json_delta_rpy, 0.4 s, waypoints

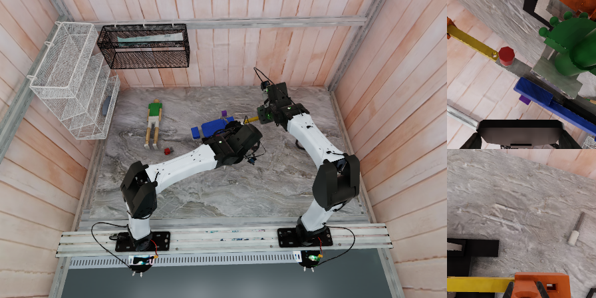R 451 -180 199, 65 12 -75, 26 -96 8, 18. L 350 -45 218, 84 -3 -54, -33 77 -55, 64. Camera -148 -5 966, 49 0 -87, -2 -100 -1

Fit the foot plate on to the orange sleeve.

{"right": {"position": {"x": -6.5, "y": 25.4, "z": -1.9}, "rotation": {"roll": 1.1, "pitch": 0.9, "yaw": -0.9}, "grip": 0.00}, "left": {"position": {"x": 0.1, "y": 0.0, "z": -0.3}, "rotation": {"roll": 0.0, "pitch": 0.1, "yaw": 0.0}, "grip": 0.24}}
